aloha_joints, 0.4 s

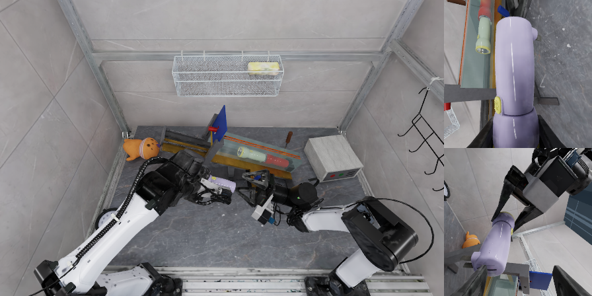R joints 34 93 30 84 -44 -66, 252 8 275, 17 95 26, 11 -28 95, 72. L joints -39 68 74 -56 -9 78, 264 127 277, 58 -30 -76, -70 30 -65, 44. Camera -114 72 896, 63 0 -77, -1 -100 0
[-0.681, 1.190, 1.291, -0.971, -0.150, 1.363, 0.47, 0.598, 1.624, 0.532, 1.474, -0.770, -1.154, 0.77]

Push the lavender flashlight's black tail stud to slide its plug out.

[-0.685, 1.188, 1.299, -0.939, -0.128, 1.354, 0.00, 0.549, 1.576, 0.473, 1.426, -0.830, -1.167, 0.78]
